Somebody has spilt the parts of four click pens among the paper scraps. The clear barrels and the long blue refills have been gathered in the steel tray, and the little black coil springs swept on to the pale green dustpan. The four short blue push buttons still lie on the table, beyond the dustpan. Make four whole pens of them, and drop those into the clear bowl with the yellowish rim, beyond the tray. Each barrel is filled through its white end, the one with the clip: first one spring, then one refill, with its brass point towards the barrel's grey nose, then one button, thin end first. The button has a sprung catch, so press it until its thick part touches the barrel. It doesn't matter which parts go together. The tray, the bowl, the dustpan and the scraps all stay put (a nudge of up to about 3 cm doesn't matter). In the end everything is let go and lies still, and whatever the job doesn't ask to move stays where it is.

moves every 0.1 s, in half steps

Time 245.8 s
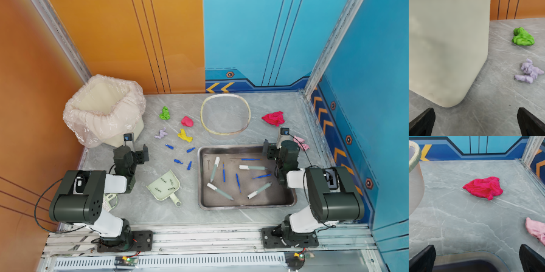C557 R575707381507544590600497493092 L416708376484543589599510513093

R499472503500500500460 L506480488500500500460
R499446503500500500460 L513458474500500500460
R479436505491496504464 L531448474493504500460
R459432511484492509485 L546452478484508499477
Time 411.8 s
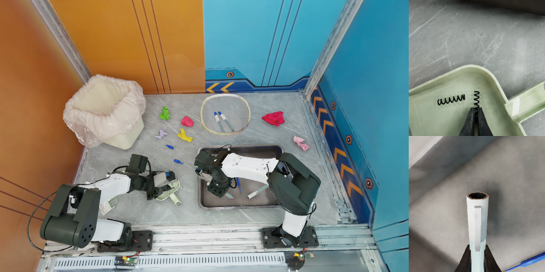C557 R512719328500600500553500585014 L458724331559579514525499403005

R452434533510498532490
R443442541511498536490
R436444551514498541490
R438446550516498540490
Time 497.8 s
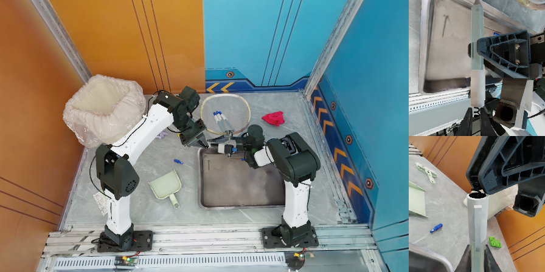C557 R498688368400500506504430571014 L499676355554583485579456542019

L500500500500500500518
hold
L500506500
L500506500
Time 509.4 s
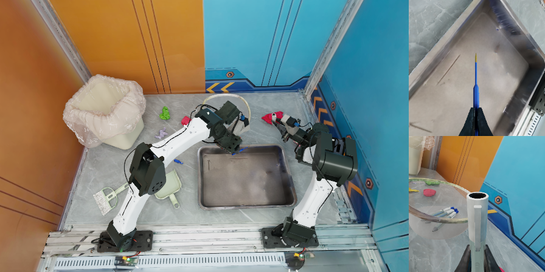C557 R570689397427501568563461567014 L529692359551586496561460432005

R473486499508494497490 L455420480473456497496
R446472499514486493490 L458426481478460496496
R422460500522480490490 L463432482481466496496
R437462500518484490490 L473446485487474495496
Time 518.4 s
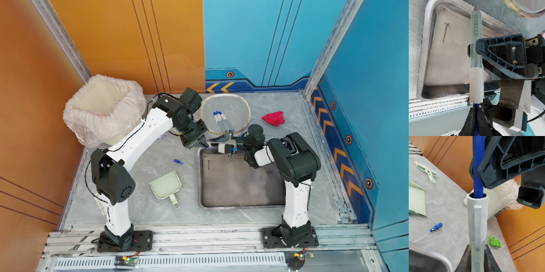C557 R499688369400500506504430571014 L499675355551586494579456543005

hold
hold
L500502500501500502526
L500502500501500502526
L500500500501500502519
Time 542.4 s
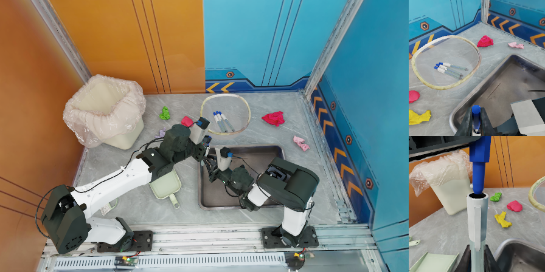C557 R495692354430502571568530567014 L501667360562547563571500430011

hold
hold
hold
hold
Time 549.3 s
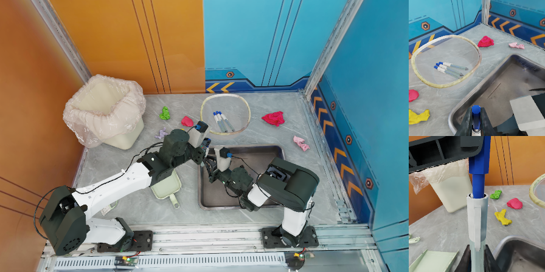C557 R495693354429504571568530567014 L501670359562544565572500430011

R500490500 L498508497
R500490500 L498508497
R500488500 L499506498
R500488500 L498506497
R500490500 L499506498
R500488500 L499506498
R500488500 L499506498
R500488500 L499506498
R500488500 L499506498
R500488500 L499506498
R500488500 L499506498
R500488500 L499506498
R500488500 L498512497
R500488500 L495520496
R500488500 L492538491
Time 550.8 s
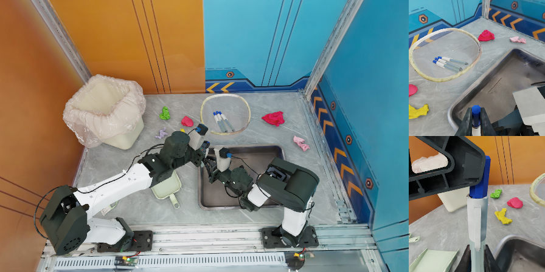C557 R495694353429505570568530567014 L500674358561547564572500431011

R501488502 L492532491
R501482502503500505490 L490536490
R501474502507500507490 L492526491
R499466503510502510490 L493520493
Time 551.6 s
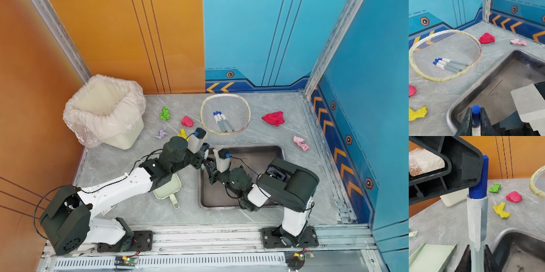C557 R495696353429509570569530566014 L499676358562544565572500431010

R499462503511502512490 L507454507495502503491
R501468502510502510490 L506460505
R500482500505500507490 L505472504
R498488501 L505476504
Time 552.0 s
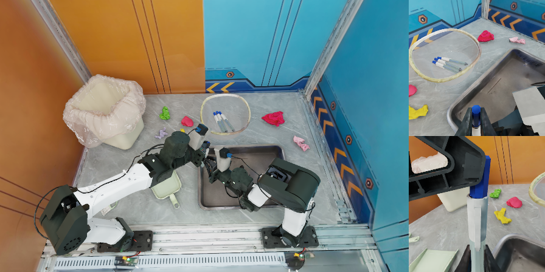C557 R495693353430506571569530566014 L500674358561547563572500430011

R500488500503500505490 L503476505
R500488500503500505490 L503478505
R500488500 L505478504
R500490500 L505480504505500497491
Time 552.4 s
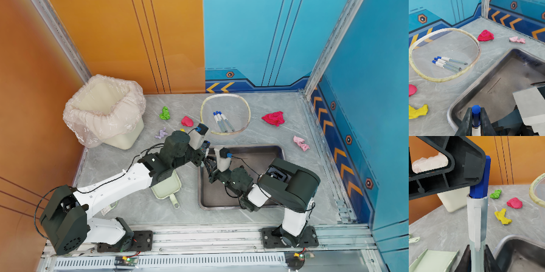C557 R495693353429505571569530566014 L500673358561548563572500430011

R501490502 L505480504505500497491
R501492502 L503482505505500497491
R500492500 L503484505505500497491
R500494500 L503484505505500497491
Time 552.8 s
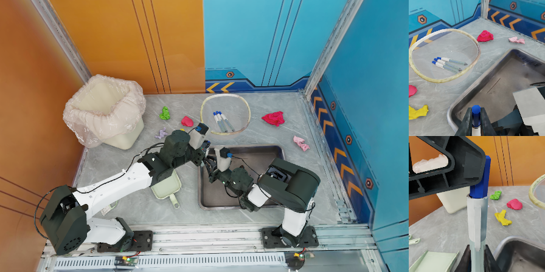C557 R495692354430504571569530566014 L500673358562548563571500430011

R500494500 L502486503
R500496500 L502486503
L502488503
L502488503
L502490503
L502490503
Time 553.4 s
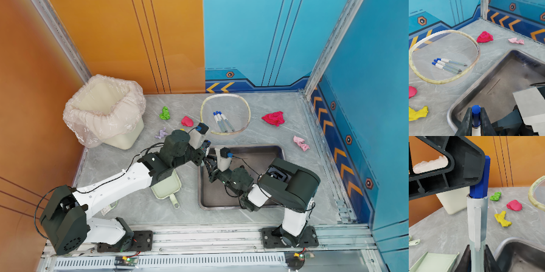C557 R495692354430503571569530566014 L501672358562547563571500430011

L501492502
L501492502
L501494502
L501494502
L501494502
R496502498 L500494500
R496502498 L498496501
R496502498 L500496500502500499514
R496502498 L500496500502500499513
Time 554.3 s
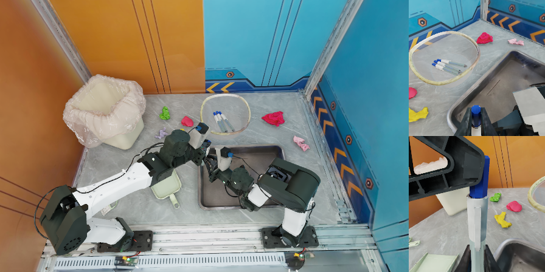C557 R495691354430502571568531566014 L501672358562547563571500430017

R496502498 L500496500502500499511
R498510497 L498496501
R499516496497498495490 L500496500
R499518496495498493490 L500496500
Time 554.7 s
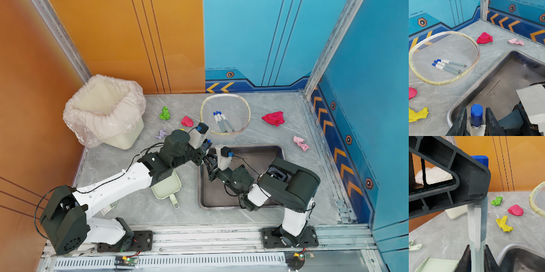C557 R495689354430499571567531567014 L501672358562547563571500430022

R501520497495498493490 L500496500
R501520497495500493490 L498496501
R502520499495500493490 L490474490
R502520499495500493490 L479452480
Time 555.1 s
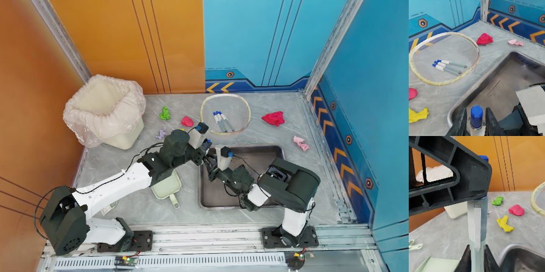C557 R494689354429499571567531567014 L500670357562546563571500430022

R489512527496504491490 L458448478497494502500
R474504550495506486490 L443456484492490506500
R461496573494508485490 L431476492486486512500
R472508558493506483490 L443504498483488514500
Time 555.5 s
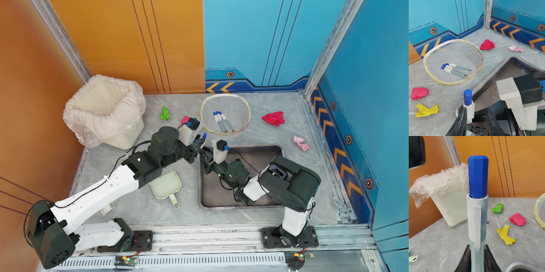C557 R490684361431496572568530567014 L493660355561544566574501432022

R479520558489506476490 L439522496477486516500
R480528562485506471490 L431532492474484518500
R472514580485508471490 L417530492472480519500
R479514561489506476490 L436520491477484513500
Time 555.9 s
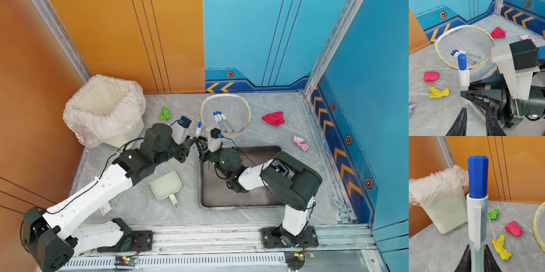C557 R486680371434499575572528564014 L484663356552554566578501438022

R485522559484506473490 L438524487477484513500
R490530563480506468490 L437534483474484515500
R487518580480508468490 L427540482471482518500
R491518562484506473490 L441530485475484513500
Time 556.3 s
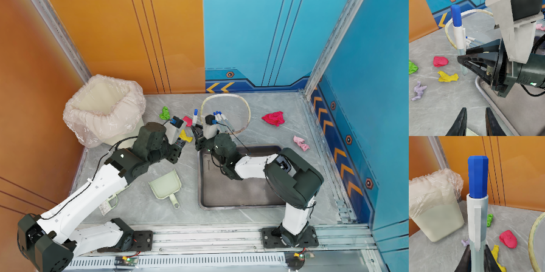C557 R484674382437504577576524561014 L475666355544562565582501443022

R496530558478506469490 L445532480475486513500
R504542563472506463490 L443538474473484514500
R507532580470508460490 L435542472470482516500
R508530560476506468490 L447534476475486513500
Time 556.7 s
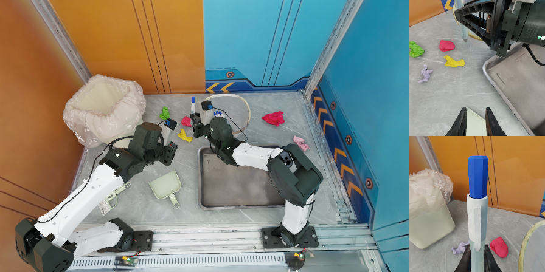C557 R484668394441513580581520556014 L467670352535572560586501449022

R519538555471506464490 L444538471470484513500
R527552554463506457490 L440544466467484515500
R530548557463508457490 L439544464467484515500
R548544559461508457490 L455534470474488511500
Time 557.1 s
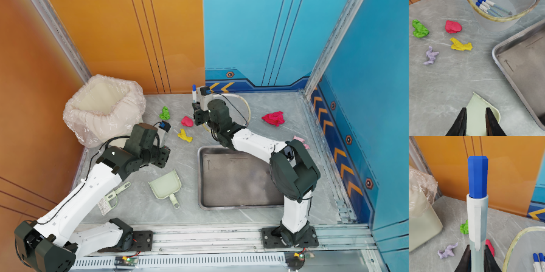C557 R486667403446526580584515552014 L461674350528579555588501453022

R558556550454508451490 L471522476481492508500
R570574539446508450490 L483514482486494505500
R580584528442508448490 L487510485489494502500
R587596506436506449490 L489508488489494502500
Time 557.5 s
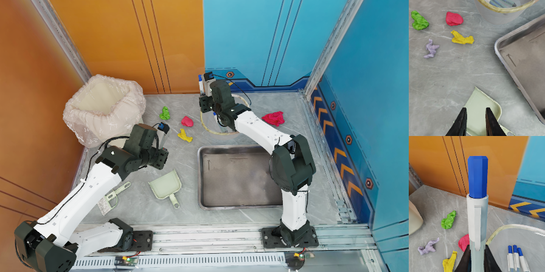C557 R495666413457545578589509545014 L460676349526581553589501454022

R589602492434504450490 L488508489489494502500
R592606475431502453490 L489506491492496503500
R594606464432502454490 L491508494494496502500
R595610454430502458490 L497508495
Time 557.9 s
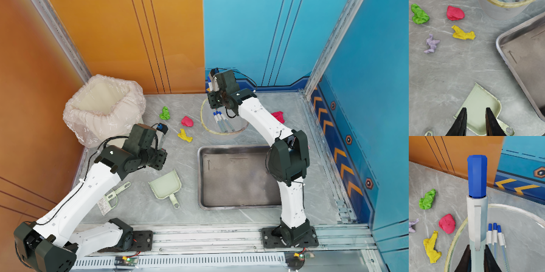C557 R507674416469568567592503540014 L458676347525583551590500456022

R595614447430502458490 L499504498
R576624455437500465490
R557632463444500471490
R542628469452500477490
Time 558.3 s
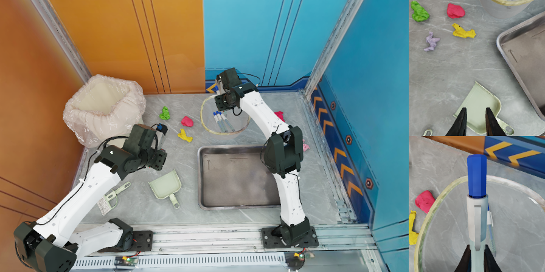C557 R516687416479583551593500538014 L458676347524583550590500457022

R524620479463498482490
R514602485472498488490
R510584493479498490490
R508566494484498494490
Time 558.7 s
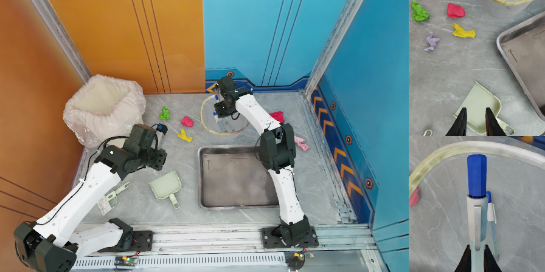C557 R516701416483588543592499538014 L458676347524583550590500457022

R509556496487498495490
R510548493489500495490
R510550490488500494490
R513556484485500493490
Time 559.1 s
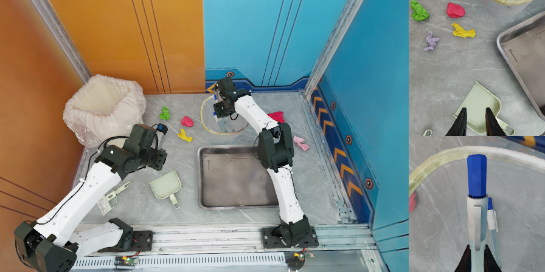C557 R515703419481587546592500539014 L458677347524583550590500457022

R515562480483500492490
R517566476482500491490
R517566476482500491490
R516566474482500491490
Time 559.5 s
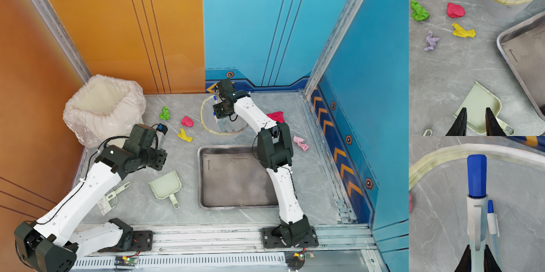C557 R515706420481586546592500539014 L458677347524583550590500457022

R518562473482500491490
R518556473479500490490
R520550472479500490490
R520546472482500491490
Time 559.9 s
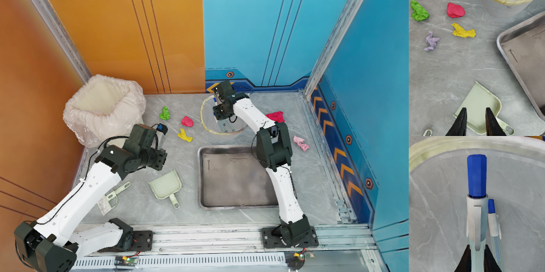C557 R515709420481587545592500539014 L458677347524583550590500457022

R518536473482500491490
R518532473483500492490
R518530473483500492490
R515526475485500493490
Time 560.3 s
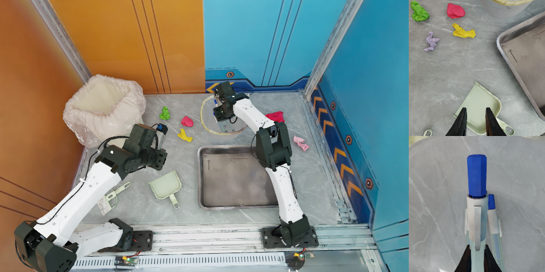C557 R516711419483589542592499538014 L458677347524583550590500457022

R511518480489500495490
R505508487493500497490
R502504492
R501502494
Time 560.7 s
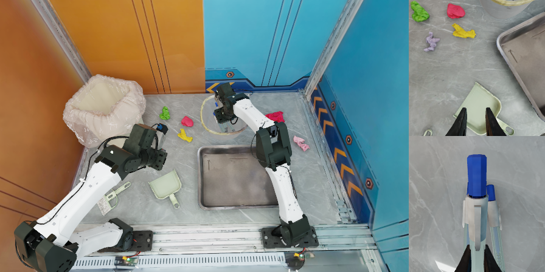C557 R517713417485591539592499538014 L458677347524583550590500457022

hold
hold
hold
R498500501500500500519
R498500501500500500519
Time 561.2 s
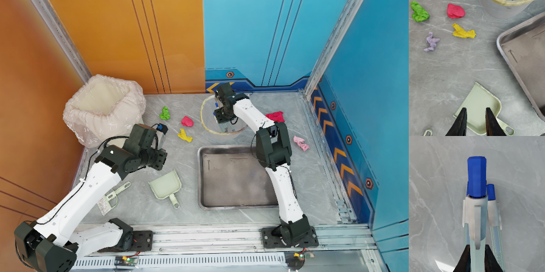C557 R517713417485591539592499538023 L458677347524583550590500457022

R498500501500500500517
hold
hold
hold
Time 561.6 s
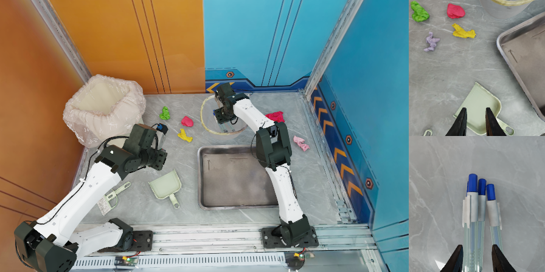C557 R517713417485591539592499538033 L458677347524583550590500457022

hold
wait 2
R503474493
R505450487
R510424476
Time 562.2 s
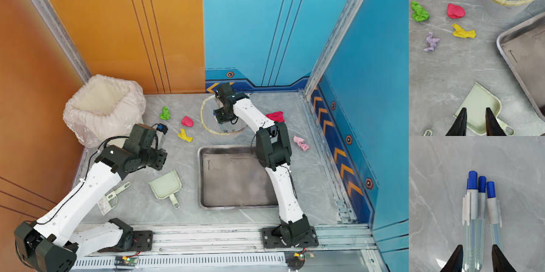C557 R518713415486592536592499538033 L458676347524583550590500457022

R513400469
R519366453507500503500
R522338444509500503500
R519364453509500503500
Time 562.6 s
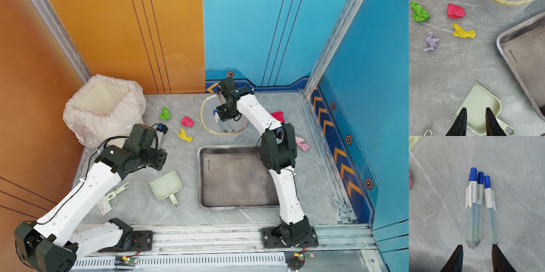C557 R519698411485591538592499538033 L458676347524583550590500457022

R524382440
R531404425
R528434435
R520448455
